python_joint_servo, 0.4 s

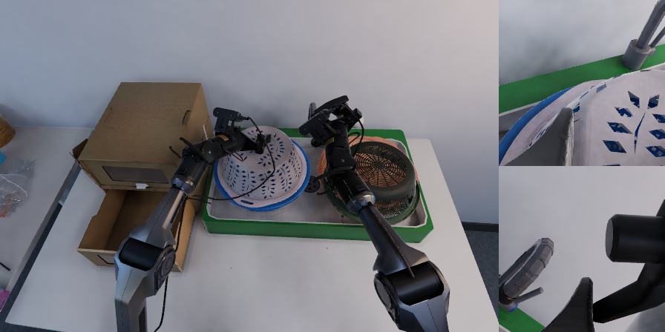R joints 20 116 -111 -82 22 40, 614 -135 321, 99 -2 -12, 7 -68 73, 67. L joints -18 121 -119 -29 32 24, 592 86 253, 75 -47 -46, -45 -88 17, 99. Camera -6 -2 889, 60 11 -79, 9 -99 -6
right.servo_j([0.344, 2.024, -1.929, -1.431, 0.389, 0.700])
right.gripper.move(0.067)
left.servo_j([-0.317, 2.120, -2.071, -0.512, 0.556, 0.415])
left.gripper.move(0.099)

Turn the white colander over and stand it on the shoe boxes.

left.servo_j([-0.183, 2.210, -2.242, -0.825, 0.760, 0.518])
